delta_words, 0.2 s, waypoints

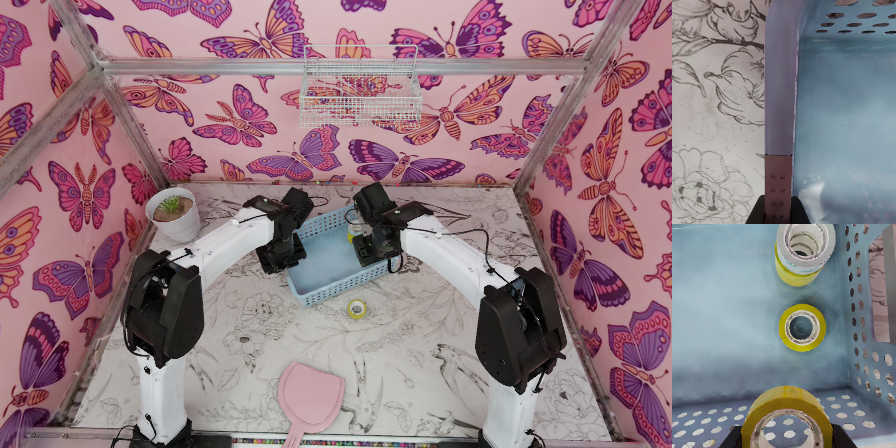R 77 695 459, -11 92 37, 94 -2 34, 45. L -138 735 447, -9 98 18, 90 0 43, 12. Camera 815, -1 79 62, 100 1 0

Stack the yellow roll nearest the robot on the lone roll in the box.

R right 4 up 2 away 34 ccw 2 tipleft 1 close 15 L left 1 tipnear 1 tipleft 1 close 12
